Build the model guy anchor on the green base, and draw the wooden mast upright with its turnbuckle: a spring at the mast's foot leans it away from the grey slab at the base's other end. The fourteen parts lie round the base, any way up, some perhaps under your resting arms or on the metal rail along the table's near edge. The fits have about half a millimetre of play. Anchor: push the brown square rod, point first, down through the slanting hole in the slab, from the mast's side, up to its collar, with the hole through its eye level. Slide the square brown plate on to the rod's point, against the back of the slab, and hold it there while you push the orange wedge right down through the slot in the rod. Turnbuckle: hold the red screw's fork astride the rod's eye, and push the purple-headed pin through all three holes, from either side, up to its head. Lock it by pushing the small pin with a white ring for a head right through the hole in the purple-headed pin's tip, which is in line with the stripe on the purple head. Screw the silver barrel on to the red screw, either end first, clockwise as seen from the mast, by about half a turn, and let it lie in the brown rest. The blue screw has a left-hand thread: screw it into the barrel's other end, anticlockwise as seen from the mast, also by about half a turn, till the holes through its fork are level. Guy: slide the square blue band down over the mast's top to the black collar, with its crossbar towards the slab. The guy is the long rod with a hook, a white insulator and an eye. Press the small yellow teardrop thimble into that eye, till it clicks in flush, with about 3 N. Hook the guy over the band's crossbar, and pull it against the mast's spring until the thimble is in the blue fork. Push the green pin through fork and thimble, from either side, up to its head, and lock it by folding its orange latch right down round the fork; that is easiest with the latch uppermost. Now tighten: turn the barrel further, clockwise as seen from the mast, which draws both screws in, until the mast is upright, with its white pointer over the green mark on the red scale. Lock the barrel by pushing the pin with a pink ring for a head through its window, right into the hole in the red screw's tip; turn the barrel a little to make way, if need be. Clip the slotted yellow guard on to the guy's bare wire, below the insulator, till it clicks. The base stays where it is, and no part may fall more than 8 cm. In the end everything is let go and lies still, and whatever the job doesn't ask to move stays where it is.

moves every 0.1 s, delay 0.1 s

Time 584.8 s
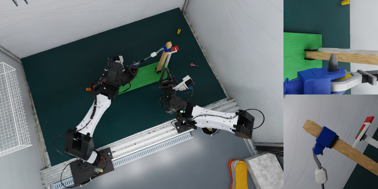C576 R528703332493496600546588507058 L489723341557554562555419520014

L502507494494501506490
L504507493491502512490
L504507493490502517490
L506508490489503520490
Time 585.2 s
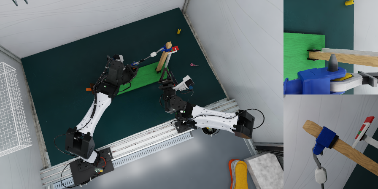C576 R528703332493496600547588507058 L489723342554559560559423524014

L504508490490503521490
L503507491490503521490
L502507491491503521490
L503506491491504521490
